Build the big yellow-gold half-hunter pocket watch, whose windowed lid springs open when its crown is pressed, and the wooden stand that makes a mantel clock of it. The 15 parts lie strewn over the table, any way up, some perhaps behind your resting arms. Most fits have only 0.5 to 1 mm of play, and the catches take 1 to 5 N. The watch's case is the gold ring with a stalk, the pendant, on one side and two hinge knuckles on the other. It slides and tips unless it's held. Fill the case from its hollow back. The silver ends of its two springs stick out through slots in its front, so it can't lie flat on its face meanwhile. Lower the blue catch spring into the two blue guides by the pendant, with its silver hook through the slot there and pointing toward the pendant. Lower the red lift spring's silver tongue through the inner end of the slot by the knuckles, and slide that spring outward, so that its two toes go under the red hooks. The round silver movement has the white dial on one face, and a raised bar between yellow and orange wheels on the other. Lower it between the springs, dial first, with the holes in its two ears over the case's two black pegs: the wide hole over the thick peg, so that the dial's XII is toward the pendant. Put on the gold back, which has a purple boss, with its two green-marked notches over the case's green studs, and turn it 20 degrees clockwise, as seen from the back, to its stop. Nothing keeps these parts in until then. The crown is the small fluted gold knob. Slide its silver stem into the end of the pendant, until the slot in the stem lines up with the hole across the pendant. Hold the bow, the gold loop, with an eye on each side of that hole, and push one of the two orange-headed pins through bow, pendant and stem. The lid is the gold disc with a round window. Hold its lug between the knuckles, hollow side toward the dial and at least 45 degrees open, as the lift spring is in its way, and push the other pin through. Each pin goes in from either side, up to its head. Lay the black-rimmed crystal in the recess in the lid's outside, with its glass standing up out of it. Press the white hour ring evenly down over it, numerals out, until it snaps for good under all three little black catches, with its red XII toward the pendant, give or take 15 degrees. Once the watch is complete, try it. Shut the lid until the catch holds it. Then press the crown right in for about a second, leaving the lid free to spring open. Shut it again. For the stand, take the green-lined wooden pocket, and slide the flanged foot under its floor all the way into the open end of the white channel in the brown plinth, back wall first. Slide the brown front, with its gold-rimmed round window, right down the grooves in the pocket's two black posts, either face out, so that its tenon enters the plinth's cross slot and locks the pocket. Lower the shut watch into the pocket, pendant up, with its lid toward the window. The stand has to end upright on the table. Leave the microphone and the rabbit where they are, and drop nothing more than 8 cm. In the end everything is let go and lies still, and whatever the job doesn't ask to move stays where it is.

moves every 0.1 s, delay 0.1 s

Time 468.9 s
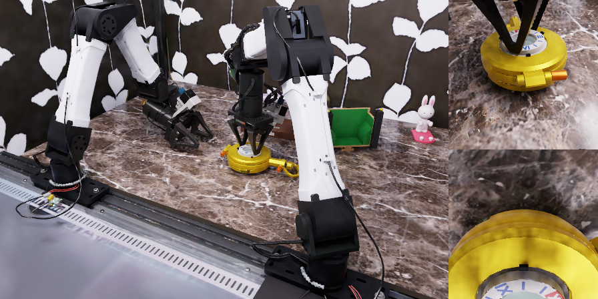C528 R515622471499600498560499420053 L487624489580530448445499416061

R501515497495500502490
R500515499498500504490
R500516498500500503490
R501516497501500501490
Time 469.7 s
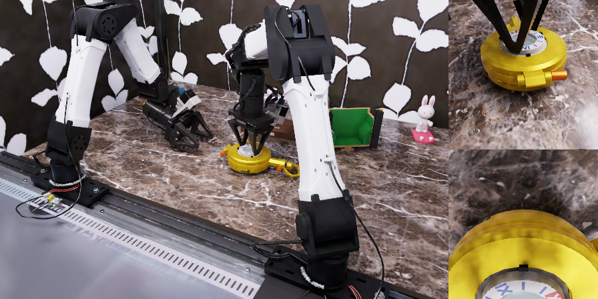C528 R515622471498600500561501420053 L487624489580530448445499416061

R501505495496500499490
R501500500498501499490
hold
hold
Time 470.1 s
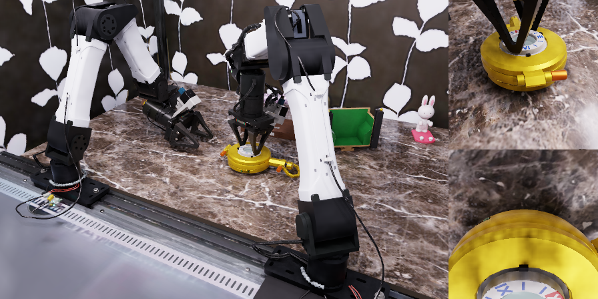C528 R515622471498600499561501420053 L487624489580530448445499416061

hold
hold
R501501500499501499518
R501501500500501500518
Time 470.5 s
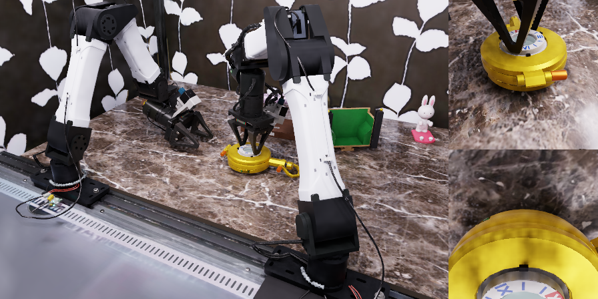C528 R515622471498600498561500420054 L487624489580530448445499416061

R501501500500501500514
hold
R499500502
R499500502
R499500502
R500500502
R499500502
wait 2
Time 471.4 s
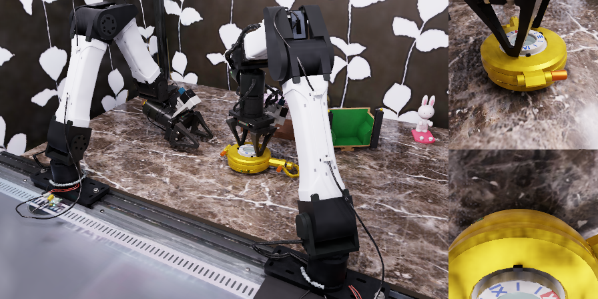C528 R515622470499600497560499420069 L487624489580530448445499416061

hold
hold
R500499500
R501498499
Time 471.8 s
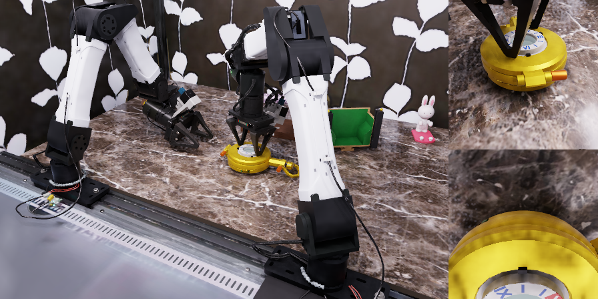C528 R515622471498600498560500420069 L487624489580530448445499416061

R501495499501499500500
R500492499
R500488499503499501500
R500485499504499501500
R501475499504499501500
R500466499504499501500
R500466499504499501500
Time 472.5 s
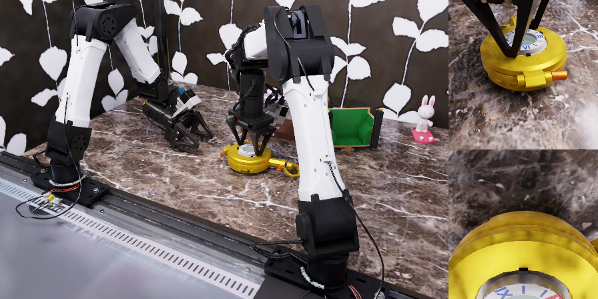C528 R515622471498600499560500420069 L487624489580530448445499416061

R500468500504499501500
R500472499504500501500
R501477499503500501500
R500478499503499501500
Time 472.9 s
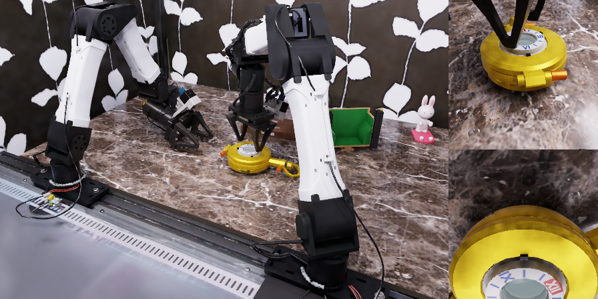C528 R515619471498600499560501420069 L487624489580530448445499416061

R500478499504499501500
R499480500504499501500
R500486501
R500495501
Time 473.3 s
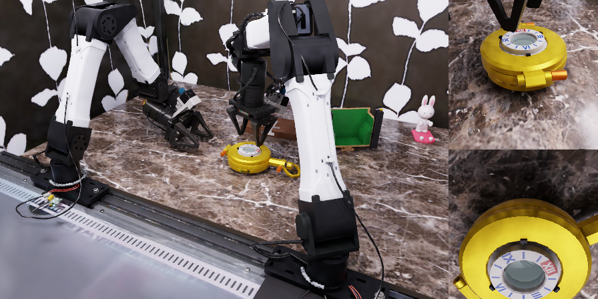C528 R515614471497600503560504420069 L487624489580530448445499416061

R500503499
R500505499
R500505499
R500505499
R500505499
R500504499
R501504499
R500504499
R500504499
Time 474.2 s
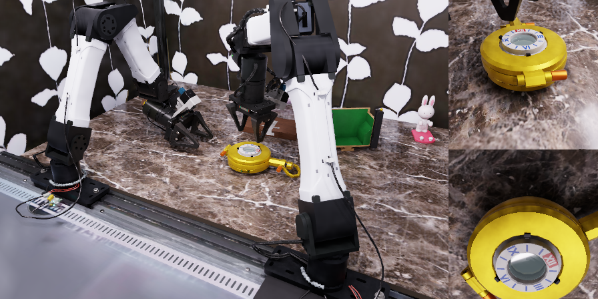C528 R515612471497600504560505420069 L487624489580530448445499416061

R500504499
R500504499
R500504499
R500503500
R500503500
R500503501
R500502501
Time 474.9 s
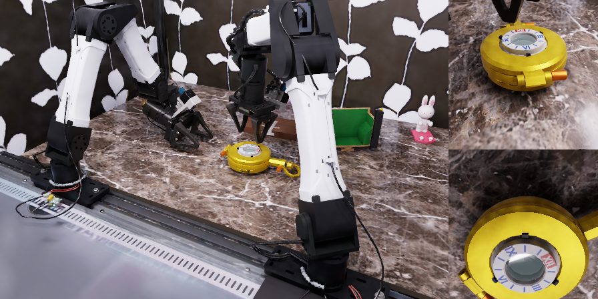C528 R515613471497600503560504420069 L487624489580530448445499416061

hold
hold
hold
hold
R500498503503497500460 L507498505501496500500
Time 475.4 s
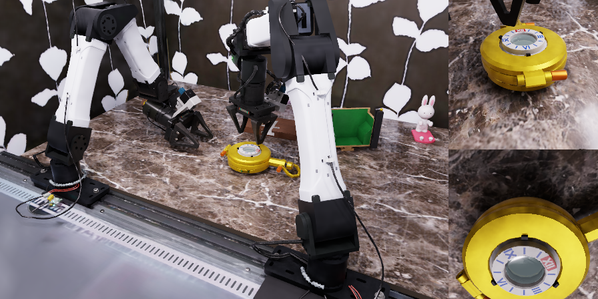C528 R515613471497600503560504420069 L487624489580530448445499416061

R500498506505493500460 L514496509503492500500
R501497509508490500460 L520494513504489500500
R502494510509488501470 L524489518507488499500
R505490507513484501480 L527485505508486499500
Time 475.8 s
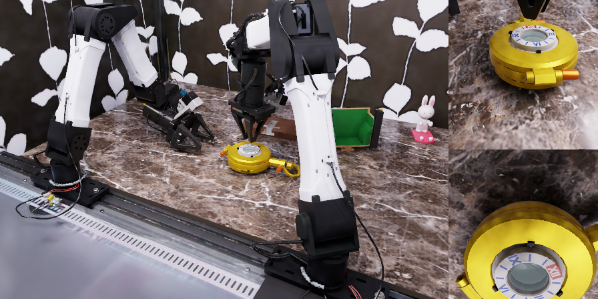C528 R515615472497600504565505424012 L489626490583531453451497413061

R508484504516481501500 L526484488506484501500
R508480504514485502500 L520484486505487500500
R507475508516484502500 L514486487504492499500
R506477509517483503500 L507490487504496499500
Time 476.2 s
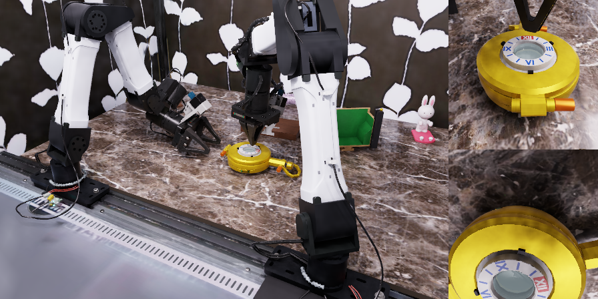C528 R517616470496599510576510436000 L494625482585535459458496409061

R505482503514484502500 L501495483503499500500
R506481503515482503500 L502495487503500499500
R507479505518480503500 L504493498504499498500
R508479503520477503500 L504493504505498498500
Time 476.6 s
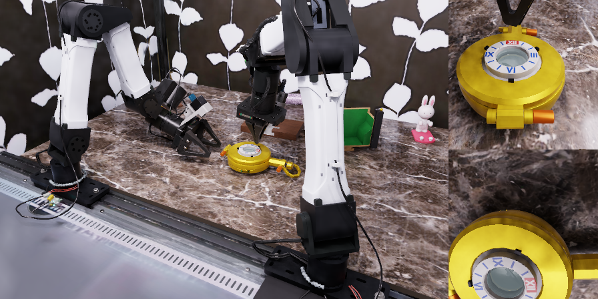C528 R520615469493598518585515449000 L493625477584535459458494409061

R509478504521475503500 L503493504505498498500
R507479506522474503500 L503493504505498498500
R506480507522473503500 L503493504505498498500
R505483505522473503500 L503494503504498498500
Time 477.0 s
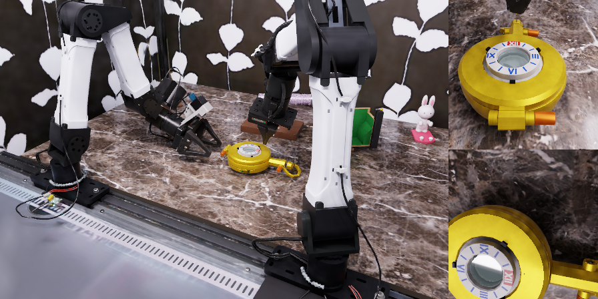C528 R525614467486595528593522471000 L494624477585536460459495409061

R505483505522472503500 L502496502503499499500
R505483505523472503500
R504483505523472503500
R504484504523472503500
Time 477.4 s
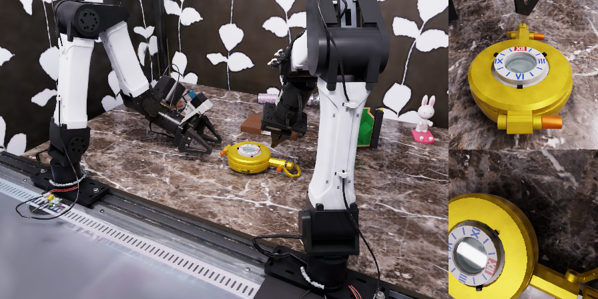C528 R529615465477591535596526496000 L494623478586536463461499408061

R503484503523471504500
R504484502523471504500
R503484501523471503500
R503485500524471503500
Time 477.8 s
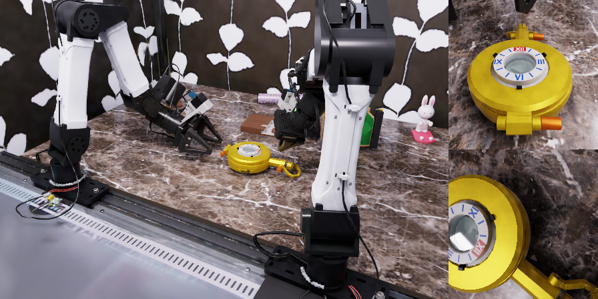C528 R533617463465585540593528522000 L494623478586536463461499408061

R502485499524471503500
R503487499524471503500
R503489498523471503500
R502494496522471504500
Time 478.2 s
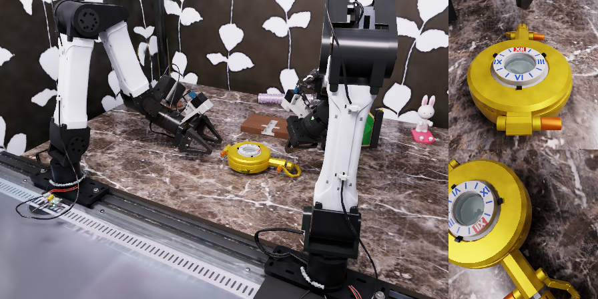C528 R537617461454577544585523548000 L494623478586536463461499408061

R502500493520472504500
R502502491518472504500
R502501490518472504500
R502500491518472505500
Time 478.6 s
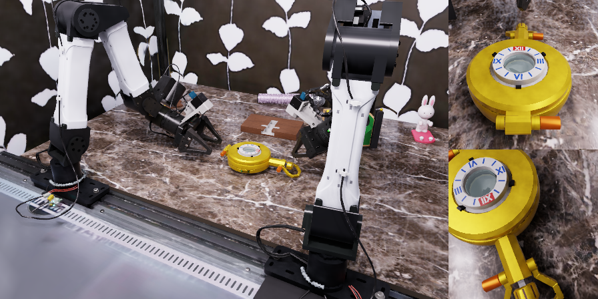C528 R541620459443571542570515570000 L494623478585536463461498408061

R503497493519473505500
R500492496516480505500
R499491498513485505500
R500490500510489506500
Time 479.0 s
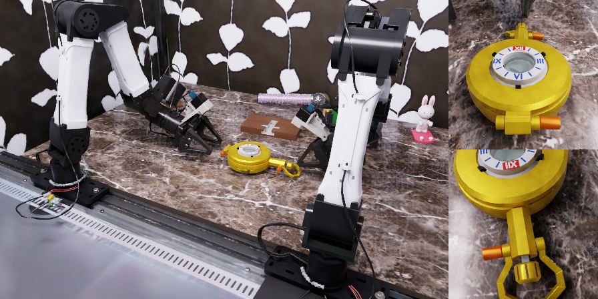C528 R544624457434566536553507585000 L494623478585536463461498408061

R502491503508491506500
R503493502507493506500
R502493501506494506500
R502493501505495506500
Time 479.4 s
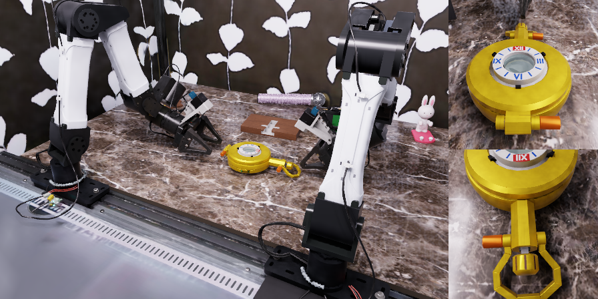C528 R546625457430563534544501590000 L494623478585536463460498408061

R503493502505495506500
R501491502504496506500
R498490501503498506500
R496488500502499506500
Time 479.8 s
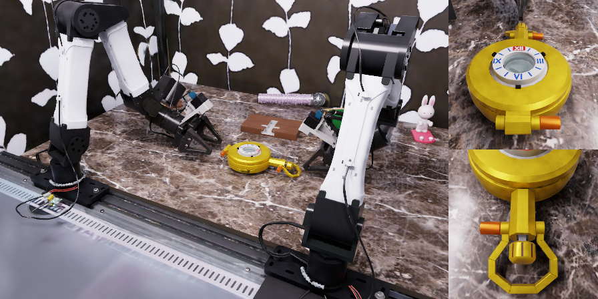C528 R548627457428562532540498592000 L494623478585536463460498408061

R496488501501500506500
R496488501501501506500
R496488502501501506500
R497490502501501505500
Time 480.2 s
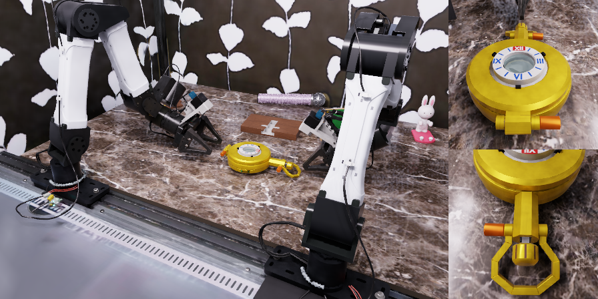C528 R548626457427561532539498592000 L494623478585536463460498408061

R498492501500501504500
R499495501
R500498500
hold
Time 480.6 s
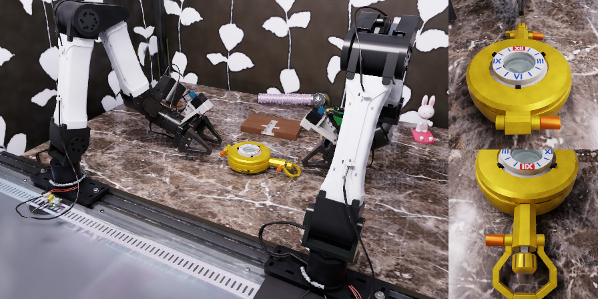C528 R547624457425558533539499592000 L494623478585536463460498408061

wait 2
R500504503501500499500 L504499502501499499500
R499506506502501498500 L507498503501498498500
R496510508502501498500 L510500501
R493513507 L511503500
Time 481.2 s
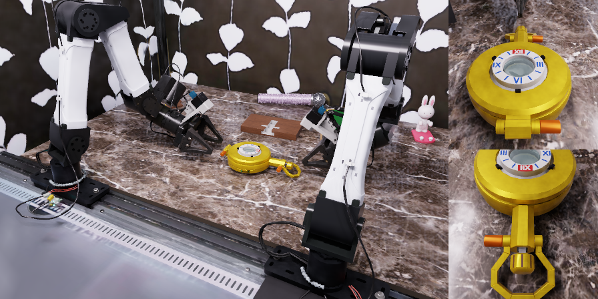C528 R547624458425557534540498592000 L495622478586535462460500408061

R492513504 L508507500
R489513501 L506510501499498502500
R488512501498499501500 L505512501499498503500
R488511500 L505512501498498503500
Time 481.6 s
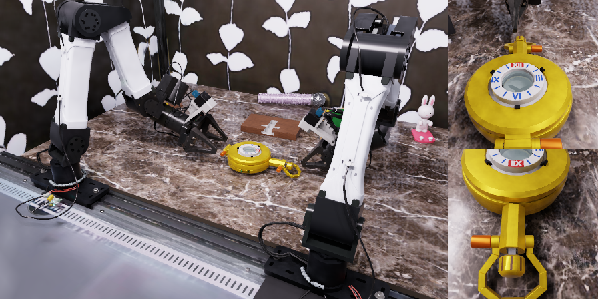C528 R547626460426558535541496591000 L498621477586533462459502409061

R488509499 L506513500498498503500
R489507498 L506513500498497503500
R490506497 L505513500499497503500
R492505498 L504511501499497503500
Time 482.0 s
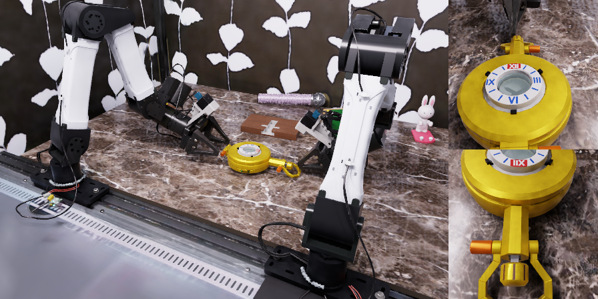C528 R545627460426558534540498591000 L499622475586533461458501409061

R493504498 L502510503499497503500
R494503499 L501510504499497503500
R494503498 L500510504499497503500
R494503498 L500510504499497503500
